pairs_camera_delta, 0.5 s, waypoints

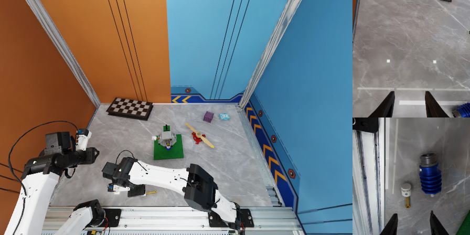R -170 329 647, -2 61 79, -16 -78 60, 44. L -397 170 655, 2 11 99, 100 -1 -2, 43. Camera 796, -1 -64 -77

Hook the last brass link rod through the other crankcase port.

R: position x=+4 y=+13 z=-2 rotation rx=-1.8 ry=+3.4 rz=-3.4 grip=+1 | L: position x=+0 y=+0 z=+0 grip=+1
